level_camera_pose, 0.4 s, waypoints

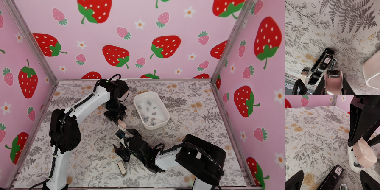R -109 787 372, -66 37 65, 63 -19 75, 95. L -128 765 455, 10 99 -12, 70 2 71, 27. Camera 885, 0 77 64, 100 0 0
R473697343434537565563481575095 L468691364510599488570502571027

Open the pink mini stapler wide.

R471693344434538564562481576095 L468691364510599489570501571017
